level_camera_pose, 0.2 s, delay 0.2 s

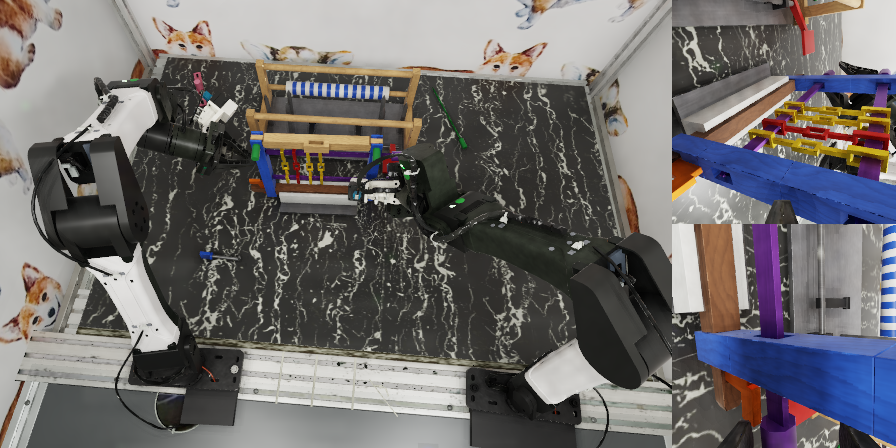R 116 702 408, -27 67 69, 4 -71 70, 45. L -162 657 420, 88 47 0, 47 -87 -13, 0. Camera 801, 1 92 40, 100 -1 0
R529676352473567569504429570045 L460664355588547500547413487000

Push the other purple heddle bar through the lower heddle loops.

R533675347478570568503431572046 L447666360585553503553417482040
